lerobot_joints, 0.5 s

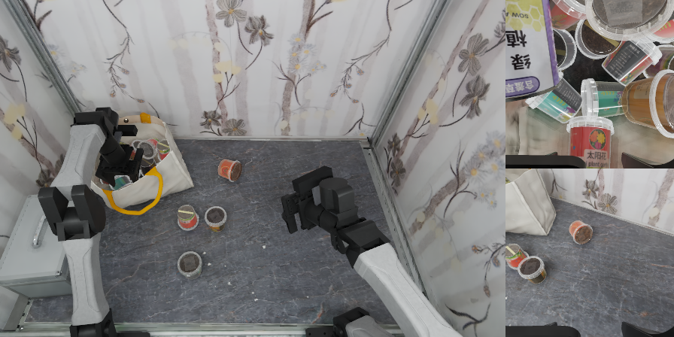R joints 20 57 51 -27 -8 -4, 280 -185 204, 73 40 -55, 47 -88 -1, 74. L joints 5 136 138 -85 5 8, 436 334 121, 12 -7 -99, -7 -100 6, 74. Camera -122 -46 895, 62 -3 -78, -2 -100 2
{"right_j1.pos": 19.7, "right_j2.pos": 56.7, "right_j3.pos": 50.6, "right_j4.pos": -27.2, "right_j5.pos": -7.5, "right_j6.pos": -4.3, "right_grip.pos": 100, "left_j1.pos": 4.8, "left_j2.pos": 136.1, "left_j3.pos": 137.8, "left_j4.pos": -85.4, "left_j5.pos": 4.6, "left_j6.pos": 8.5, "left_grip.pos": 100}

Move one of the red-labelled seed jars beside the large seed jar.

{"right_j1.pos": 19.6, "right_j2.pos": 56.7, "right_j3.pos": 50.7, "right_j4.pos": -27.4, "right_j5.pos": -7.4, "right_j6.pos": -4.3, "right_grip.pos": 100, "left_j1.pos": 4.6, "left_j2.pos": 132.3, "left_j3.pos": 126.7, "left_j4.pos": -78.4, "left_j5.pos": 4.5, "left_j6.pos": 8.3, "left_grip.pos": 100}
